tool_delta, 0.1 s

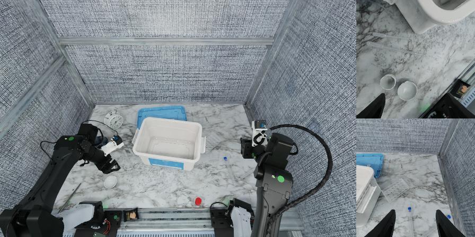R 291 570 365, 3 51 86, 100 -4 -1, 54. L -300 712 333, 33 93 17, 70 -12 -70, 84. Camera 877, 0 77 64, 100 0 0

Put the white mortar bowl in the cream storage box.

R500500500500500500501 L466493514511494489499
